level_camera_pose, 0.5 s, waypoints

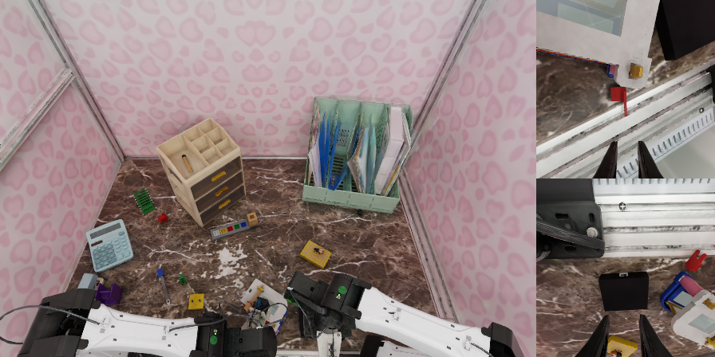R 121 794 172, -2 100 0, -100 -2 4, 32. L -27 841 132, 38 92 10, 87 -32 -37, 21. Camera 912, -1 77 63, 100 1 0
R530699293498600500400498504032 L493710283538592510587468463021

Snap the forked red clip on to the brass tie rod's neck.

R530699293498600500400498505032 L493712284537592511588470463021
